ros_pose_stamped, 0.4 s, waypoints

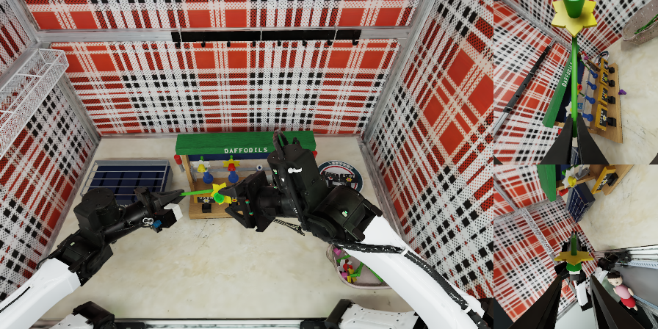R 192 -29 372, 33 80 -50, -53 -27 -80, 40. L 265 98 288, 62 -77 -16, -53 -25 -81, 7. Camera -130 -72 877, 64 1 -77, 0 -100 -1
right_pose: {position: {x: 0.1925, y: -0.0287, z: 0.3722}, orientation: {x: -0.798, y: 0.333, z: 0.000, w: 0.502}}
right_gripper: {position: 0.0402}
left_pose: {position: {x: 0.2649, y: 0.0981, z: 0.2881}, orientation: {x: -0.456, y: 0.611, z: -0.647, w: 0.024}}
left_gripper: {position: 0.0070}

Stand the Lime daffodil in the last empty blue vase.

right_pose: {position: {x: 0.2083, y: -0.0094, z: 0.3596}, orientation: {x: -0.796, y: 0.335, z: 0.005, w: 0.504}}
right_gripper: {position: 0.0404}
left_pose: {position: {x: 0.2646, y: 0.0980, z: 0.2884}, orientation: {x: -0.456, y: 0.611, z: -0.647, w: 0.024}}
left_gripper: {position: 0.0000}
